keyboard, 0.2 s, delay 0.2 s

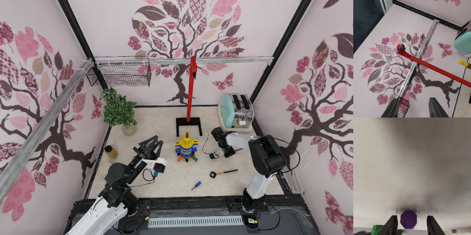R 336 873 435, 43 89 16, -31 -2 95, 35. L -86 526 314, 62 -26 74, 42 91 -3, 35. Camera 894, -1 76 65, 100 1 0

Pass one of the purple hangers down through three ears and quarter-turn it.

-
